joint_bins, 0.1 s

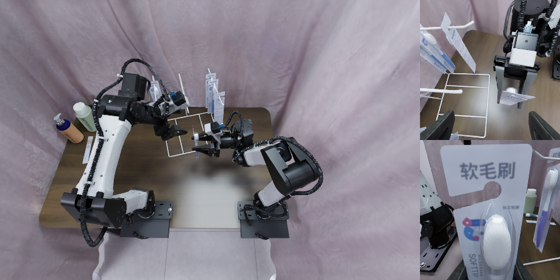R joints 25 87 23 64 -70 -1, 205 40 201, -8 100 0, 100 8 1, 41. L joints -8 68 80 -73 43 55, 227 82 312, 26 -72 -64, -95 -29 -5, 80. Camera -183 -11 907, 50 -1 -87, 0 -100 1

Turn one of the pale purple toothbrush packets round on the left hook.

128 128 128 128 128 128 103 143 125 127 128 133 126 218
